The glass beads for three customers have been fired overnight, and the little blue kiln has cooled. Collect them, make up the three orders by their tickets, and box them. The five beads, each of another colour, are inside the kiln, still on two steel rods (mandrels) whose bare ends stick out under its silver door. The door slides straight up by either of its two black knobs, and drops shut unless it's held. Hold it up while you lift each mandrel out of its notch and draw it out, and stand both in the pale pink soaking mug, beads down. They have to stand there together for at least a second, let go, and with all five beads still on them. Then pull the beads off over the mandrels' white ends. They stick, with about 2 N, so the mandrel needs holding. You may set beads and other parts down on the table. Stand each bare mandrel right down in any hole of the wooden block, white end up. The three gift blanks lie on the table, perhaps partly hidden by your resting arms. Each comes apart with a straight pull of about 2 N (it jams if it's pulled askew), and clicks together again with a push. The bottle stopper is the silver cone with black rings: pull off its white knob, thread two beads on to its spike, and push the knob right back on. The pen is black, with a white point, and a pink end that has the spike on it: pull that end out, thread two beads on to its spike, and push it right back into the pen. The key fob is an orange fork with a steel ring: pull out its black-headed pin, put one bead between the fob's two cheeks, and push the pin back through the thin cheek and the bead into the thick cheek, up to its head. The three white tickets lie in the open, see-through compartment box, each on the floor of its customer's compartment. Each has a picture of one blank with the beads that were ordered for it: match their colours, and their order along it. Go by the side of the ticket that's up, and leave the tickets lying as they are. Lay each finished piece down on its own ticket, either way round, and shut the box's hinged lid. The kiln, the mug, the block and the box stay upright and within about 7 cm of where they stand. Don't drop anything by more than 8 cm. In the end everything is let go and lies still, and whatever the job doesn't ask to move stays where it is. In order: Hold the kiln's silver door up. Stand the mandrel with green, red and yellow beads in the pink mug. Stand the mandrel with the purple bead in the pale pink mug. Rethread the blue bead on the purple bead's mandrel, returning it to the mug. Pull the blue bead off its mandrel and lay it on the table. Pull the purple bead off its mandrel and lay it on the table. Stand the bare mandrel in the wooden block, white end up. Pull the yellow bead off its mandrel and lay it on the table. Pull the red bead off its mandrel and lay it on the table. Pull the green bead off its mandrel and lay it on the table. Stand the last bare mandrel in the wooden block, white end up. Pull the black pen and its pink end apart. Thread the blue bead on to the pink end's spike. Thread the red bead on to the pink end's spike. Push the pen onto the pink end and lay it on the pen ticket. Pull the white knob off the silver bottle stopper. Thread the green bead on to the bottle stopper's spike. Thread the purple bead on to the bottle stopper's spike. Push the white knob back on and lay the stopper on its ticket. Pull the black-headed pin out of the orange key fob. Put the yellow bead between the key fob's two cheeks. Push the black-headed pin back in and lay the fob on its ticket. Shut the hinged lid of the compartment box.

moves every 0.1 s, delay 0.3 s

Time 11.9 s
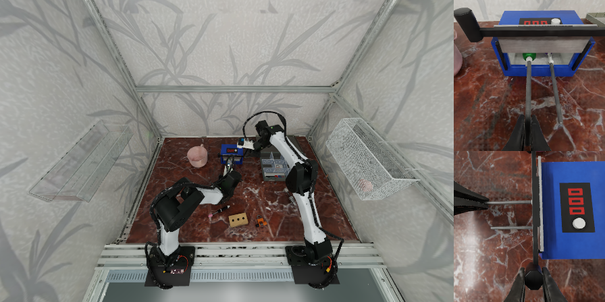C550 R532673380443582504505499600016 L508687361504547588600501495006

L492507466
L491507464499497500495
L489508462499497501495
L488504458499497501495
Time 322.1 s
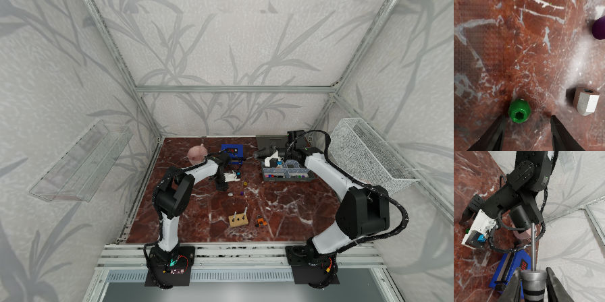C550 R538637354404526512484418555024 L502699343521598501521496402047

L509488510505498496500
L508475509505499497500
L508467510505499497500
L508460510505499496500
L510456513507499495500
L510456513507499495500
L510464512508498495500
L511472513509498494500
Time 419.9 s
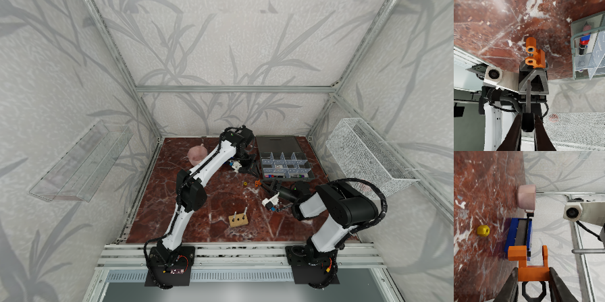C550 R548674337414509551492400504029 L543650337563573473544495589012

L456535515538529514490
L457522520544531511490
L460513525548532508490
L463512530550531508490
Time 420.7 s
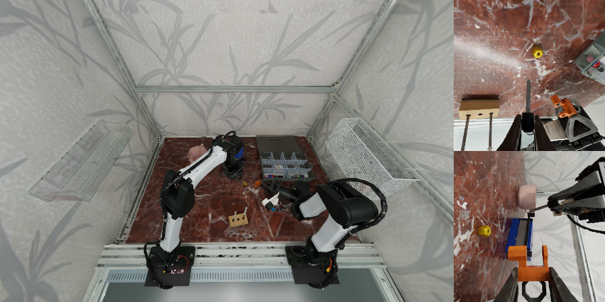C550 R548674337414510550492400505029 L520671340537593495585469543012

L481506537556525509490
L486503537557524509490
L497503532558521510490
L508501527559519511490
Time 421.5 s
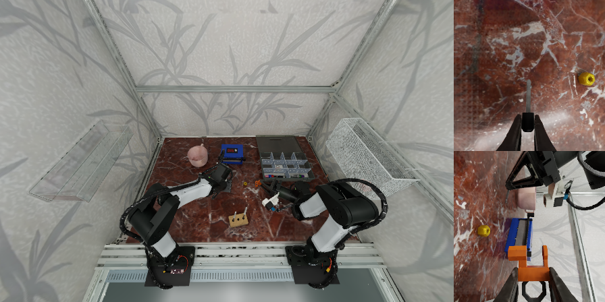C550 R548674337414509551492400505028 L507694342530582549594484469012

L501498524520494498490
L495502517514493499490
L493502510509494500490
L491502506506495501490
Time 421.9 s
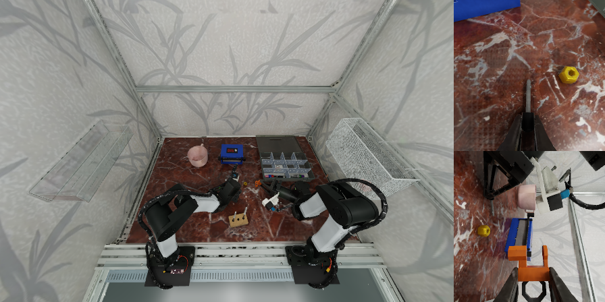C550 R548674337414509551492400505028 L517698344532566568591497460012

L490503503505496502490
L490503502504496502490
L489503502504496502490
L489503502504496503490
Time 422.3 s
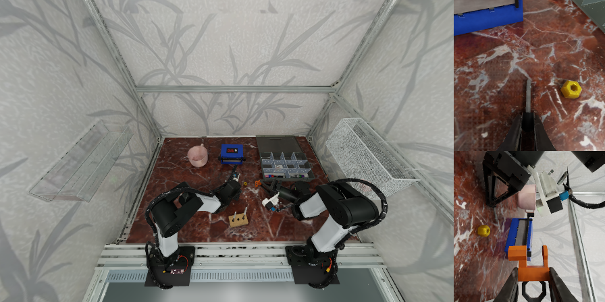C550 R548674337414509551492400505028 L518698346533563570592497460012

L490503501503496503490
L492503501502497503490
L495503500
L497503499
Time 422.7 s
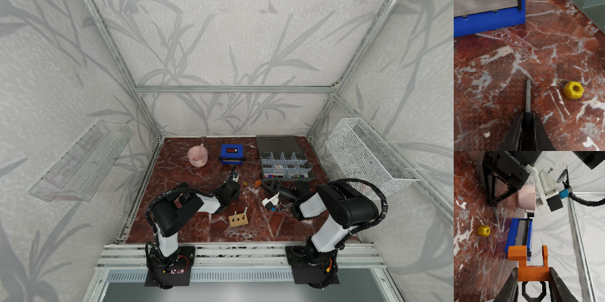C550 R548674337414509550492400505028 L516698346531561573593498462012

L498503498
L499502498
L499502498
L499502498
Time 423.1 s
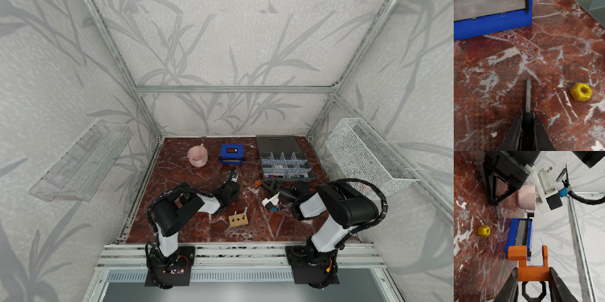C550 R548674337414509550492400505028 L515698347529560575593500464012

L500502498
L500502498
L499502498
L499502498
L500502498
L500502498
L499502498
L499502498
L499502499
L499502498
L499502498
L500501499499500500514
L500500500499500501507
L499499500499500501522
L499498501499500500515
L500485501499500500510
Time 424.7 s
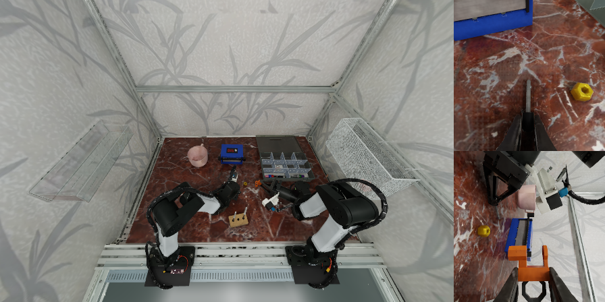C550 R548674337414509550492400505028 L515698347529560575593500464023

L500471501
L501464502
L505457506502500497500
L518453512504507494500
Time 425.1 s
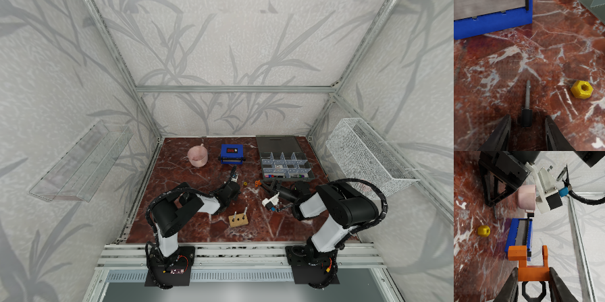C550 R548674337414509550492400505028 L514698345527563573593502464035

L528452516504514493500
L540455518503526493518
L548459518501536494518
L554461516500543495510
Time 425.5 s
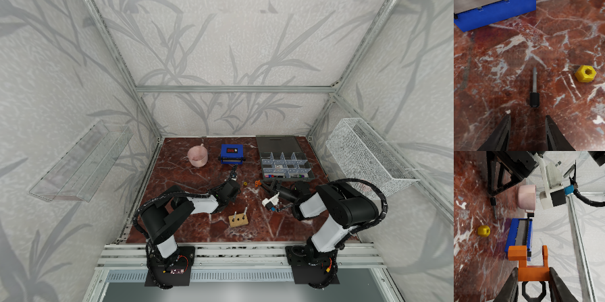C550 R548674337414509550492400505028 L512695343525570567591506459035

L558465514500548496500
L551478509500543496500
L542487505500536496500
L530495503502524495500
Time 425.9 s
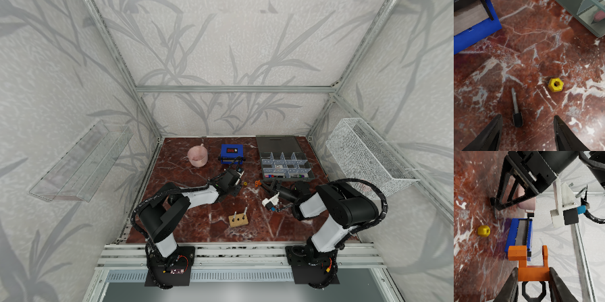C550 R548674337414509550492400505028 L522690347544575550573503432053

L523496506505515493500
L519493511507508491500
L519491515508505490500
L518490517509503489500
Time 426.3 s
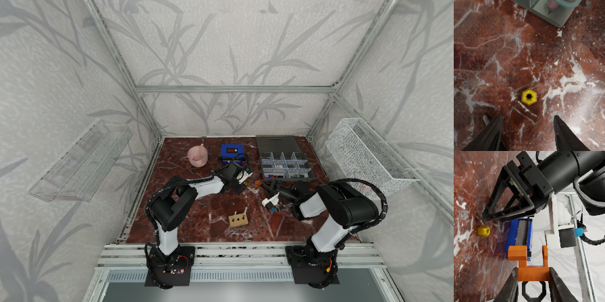C550 R548674337414509550492400505028 L528695344551580530552499415053

L517490517509502489500
L517488517509502489500
L515490516508502490500
L514493515507502491500
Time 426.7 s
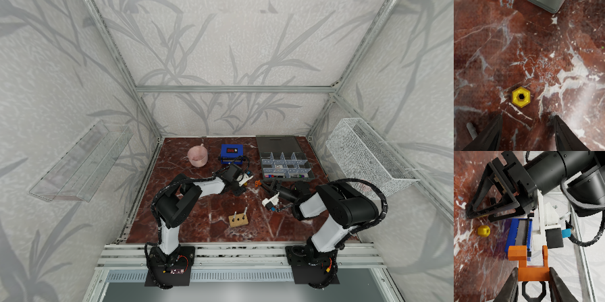C550 R548674337414509550492400505028 L529699344553579530549499413053

L512495513506501492500
L510495512505501493500
L509495510504501494500
L508496510504500495500
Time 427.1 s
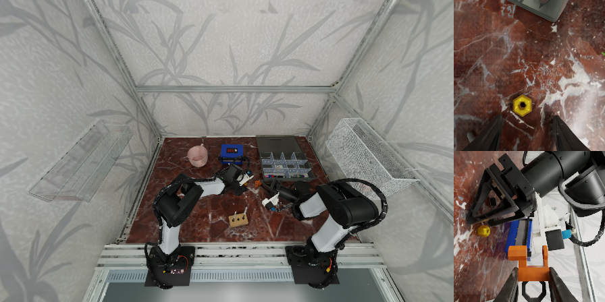C550 R548674337414509550492400505028 L531699345556577531549500413053

L507495510504500495500
L507495509504500495500
L507495509504500495500
L506496508503500496500
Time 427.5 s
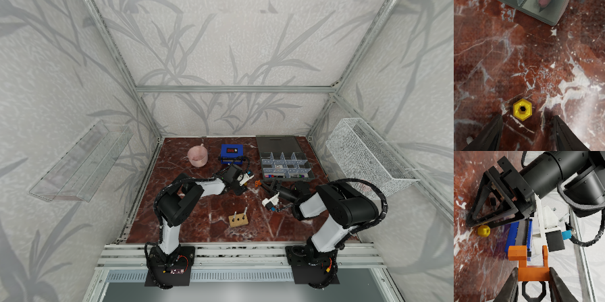C550 R548674337414509550492400505028 L531699345557576531548500412053

L504496507503500497500
L503496505502500498500
L502496504
L502496504
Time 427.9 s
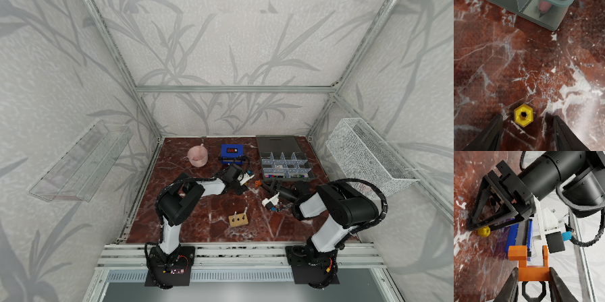C550 R548674337414509550492400505028 L533699347559574532548500412053

L501496504
L501496504
L501496504
L501496504501500499496
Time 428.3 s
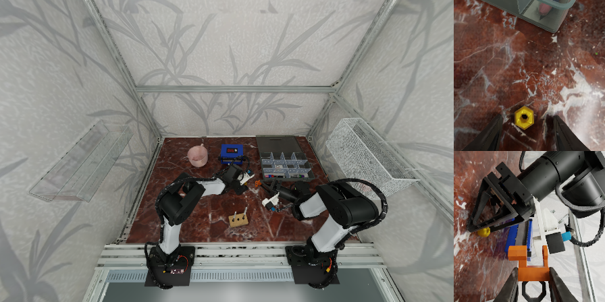C550 R548674337414509550492400505028 L533699347559574533548500412053

L501496503
L501497503501500499487
L502497502501500499489
L502497502501500499485
L502498501501500499490
L502498501501500499465
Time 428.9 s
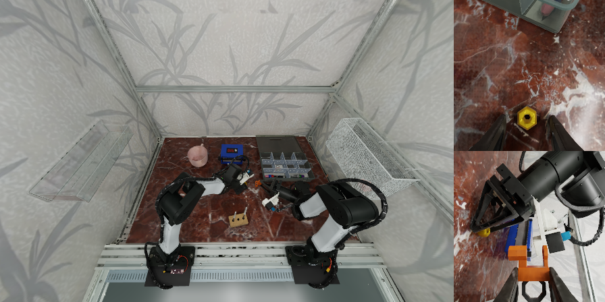C550 R548674337414509550492400505028 L532699348559573533548500412040

L502498501500500500469
L502498500500500500482
L501498500500500500482
L501498500500500500482
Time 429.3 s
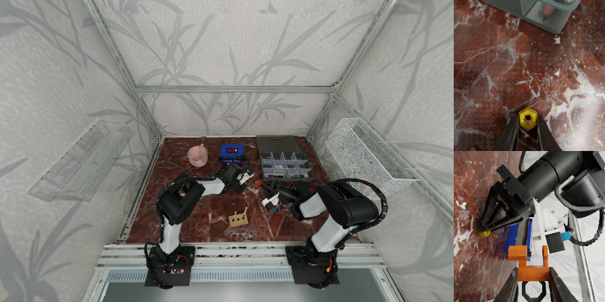C550 R548674337414509550492400505028 L533699348559573533548501412019

L501498500
L501498500
hold
hold
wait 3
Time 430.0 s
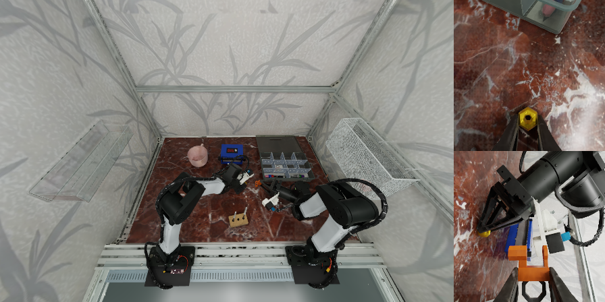C550 R548674337414509550492400505028 L532699348559573533548501412018

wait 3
L501486500
L501472500
L500465500
L500460500
L500458491502501497490
L500460481501501496490
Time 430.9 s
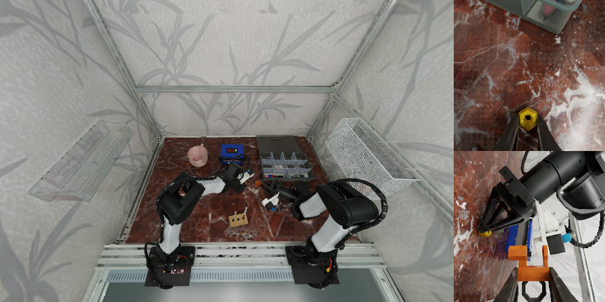C550 R548674337414509550492400505028 L533696348558575532548500412018

L499458461499503493490
L500457442497504491490
L503468445496504492490
L507476460496504493490
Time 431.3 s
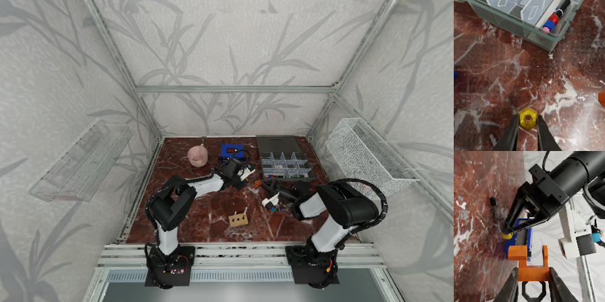C550 R548674337414509550492400505028 L533684346561571534548501412018

L510489482496502496490
L510499493496501499490
L512499499497500499490
L516497504
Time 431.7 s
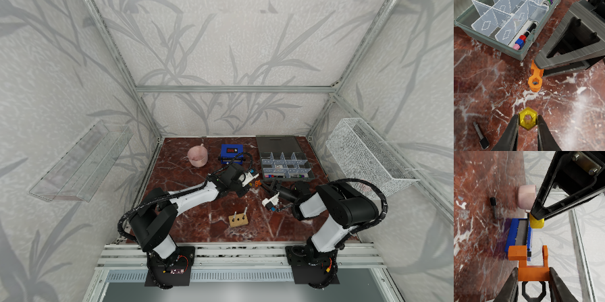C550 R548674337414509550492400505028 L536674333567568530544497410018

L512499502
L507500500
L502501499
L502500499
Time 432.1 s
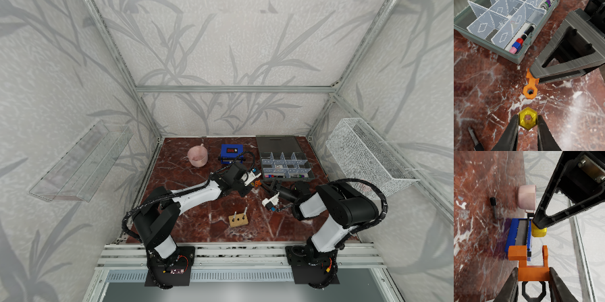C550 R548674337414509550492400505028 L539674334567568530544495410018

L502500499
L502500499
L502500499
L502500499
hold
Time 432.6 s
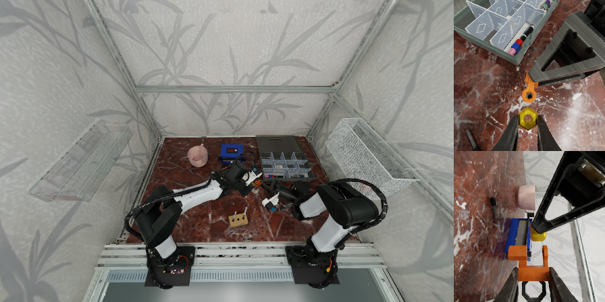C550 R548674337414509550492400505028 L539674334567568529545495411018

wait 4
R499499501
hold
hold
R500499502
R500499502
R500499502
R500499502
R500500502
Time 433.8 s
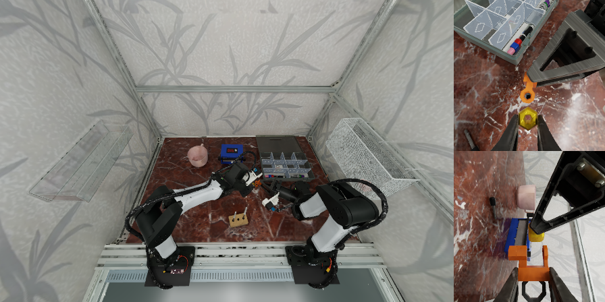C550 R548674337414509550492400504028 L539674334567568529544494411018

R500500502
R500500502
hold
hold
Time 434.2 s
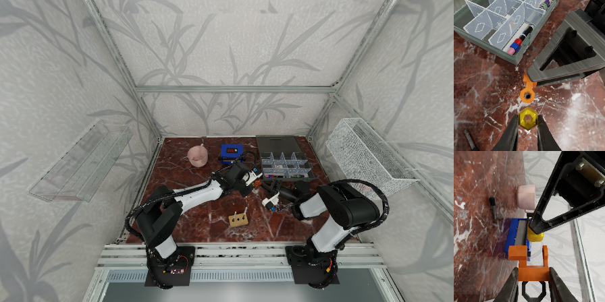C550 R548674338414509550492400505028 L539674334567568529544494411018

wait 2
R497500499500499500490
R495500497500498500490
R494501496
R492501495500497500490
R491501494500496500490
R492501495500497500490
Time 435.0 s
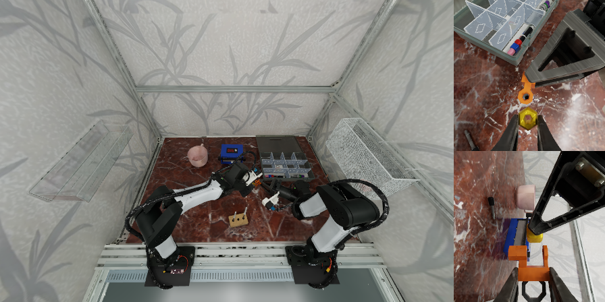C550 R547673337413509549492400504028 L540674334567568529544494411018

R492501494500497500490
R491501494500496500490
R492501494500497500490
R494501496
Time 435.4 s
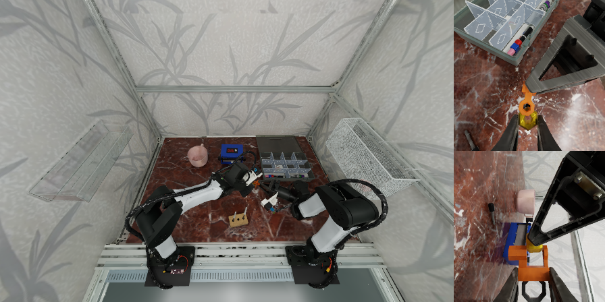C550 R545673336412509547492400504028 L540674334568568529544494411018

R496501497
R498501498
R498501499
R498501499
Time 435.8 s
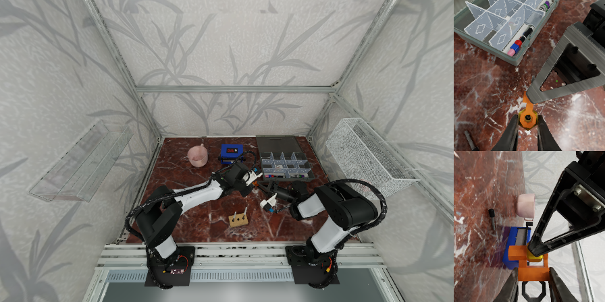C550 R544673335411509545492400504028 L540674334568568529544494411018

R498501499
hold
hold
hold
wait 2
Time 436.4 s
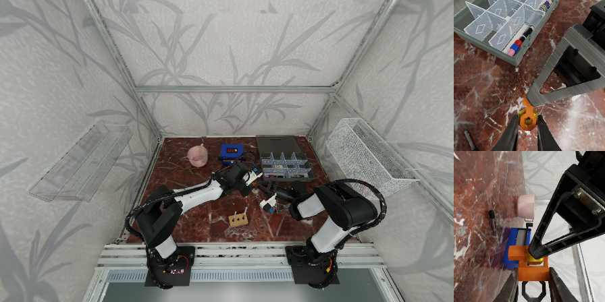C550 R543674335411509545492400504028 L540674334568568529544494411018

hold
L500500500500500500514
hold
L500500500500500500520
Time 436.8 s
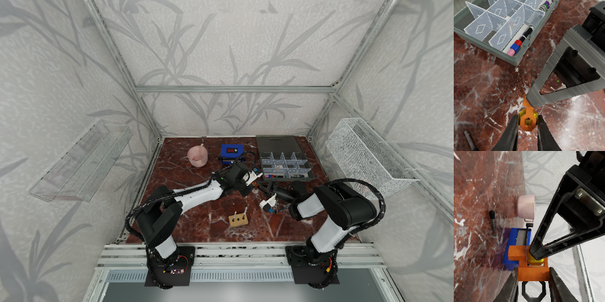C550 R543674335411509545492400504028 L540674334568568529544494411018

L501500500500500500509
L492499496500500500505
L484498492
L476497488
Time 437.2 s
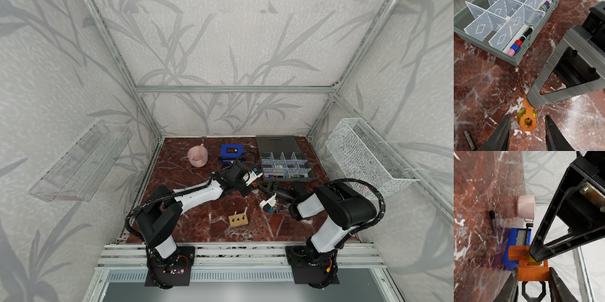C550 R543674335411509545492400504028 L540674334568568529544494411039

L470495484
L468500498501489500500
L465509512502478501500
L463521526502466502495
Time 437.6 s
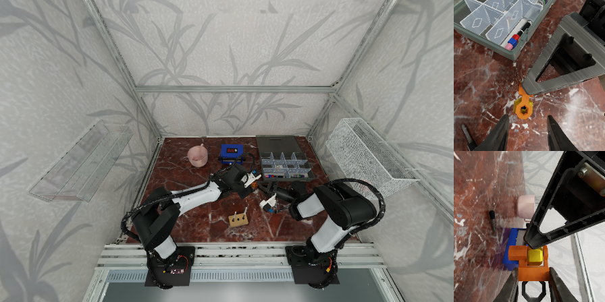C550 R543674335411509545492400504028 L536674330568568528544493410039

L460525535503458502495
L460523541505453502500
L460525543505450502500
L462529537504456502500
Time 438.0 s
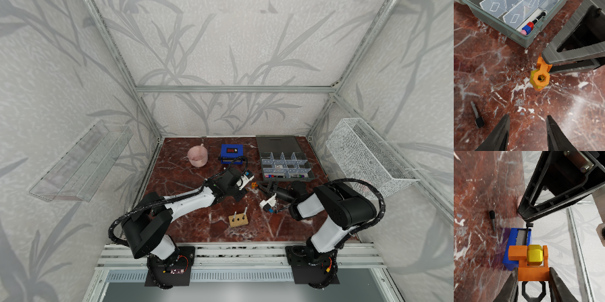C550 R543674335411509545492400504028 L528679333558570542562494422035

L466529528504463502500
L474524518504475501500
L481522510504484501500
L485515505503490502500
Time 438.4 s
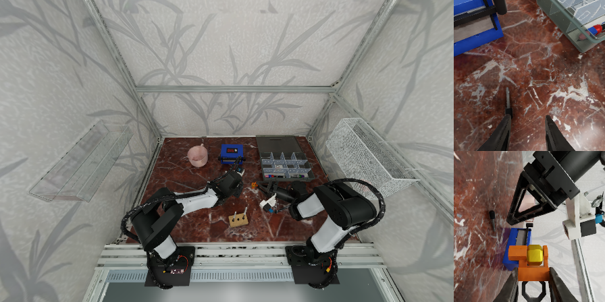C550 R543674335411509545492400504028 L519687344536569563588498453035

L488510502502493502500
L489505501502495502500
L489505500502496502500
L489506500501496503500
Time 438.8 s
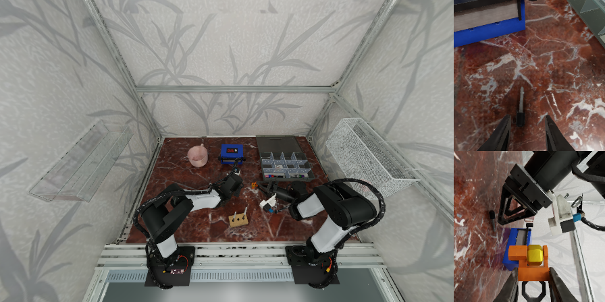C550 R543674335411509545492400504028 L517691347529568567592498462035

L488507499501496504500
L490506499500497503500
L492505499500498503500
L496502499
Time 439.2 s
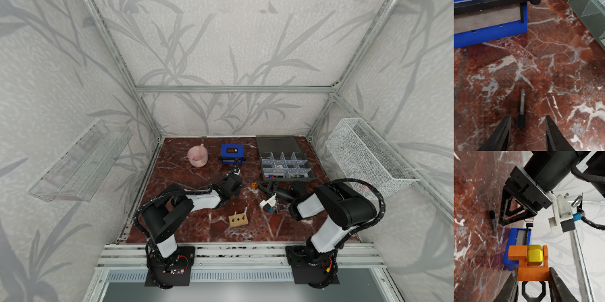C550 R543674335411509545492400504028 L517691347528567569593498464035

L498501500
hold
hold
hold
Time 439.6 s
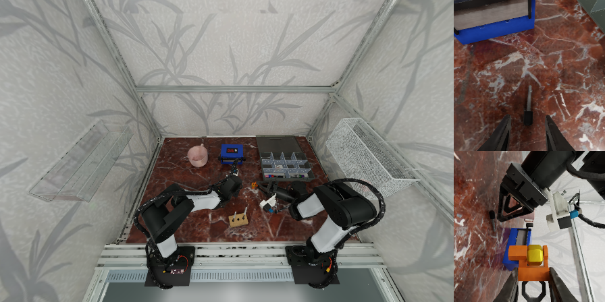C550 R543674335411509545492400504028 L515692347525567570594500466035

L501506499500503500500
L501510500500505500500
L501513500500505500500
L504512500500505499500
L505508501500504498500
L505507502501503498500
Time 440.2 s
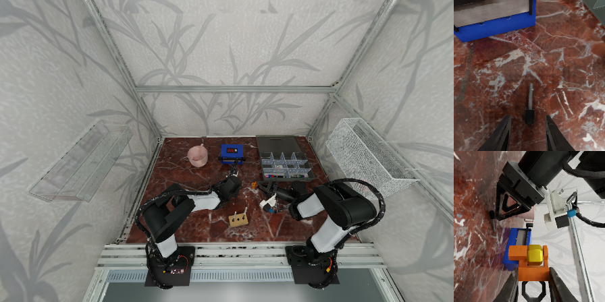C550 R543674335411509545492400504028 L514695346525568569593502464035

L505504502501503498500
L504502502500503498500
L504500502500502498493
L504499502500502498492
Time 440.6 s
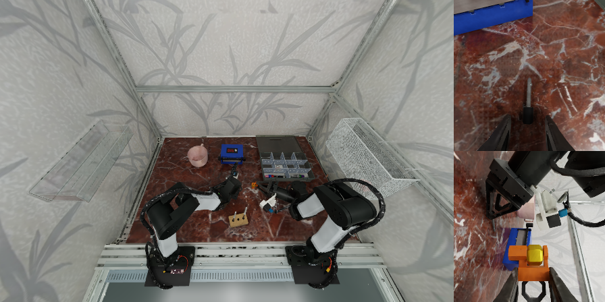C550 R543674335411509545492400504028 L514698346526568568593501463035

L503500502500502499492
L503500502
L503500502500502499495
L502500502
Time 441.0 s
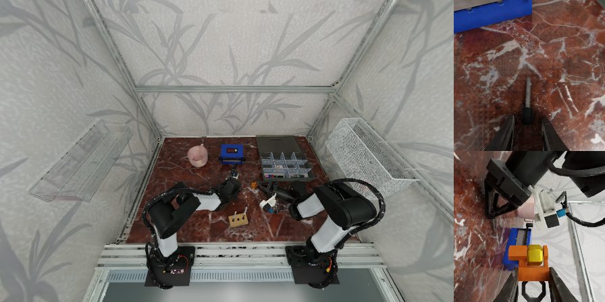C550 R543674335411509545492400504028 L515698346527568568593501463025

L501500502500501499477
L500500501500500500478
L500500500500500500489
L500500500500500500489
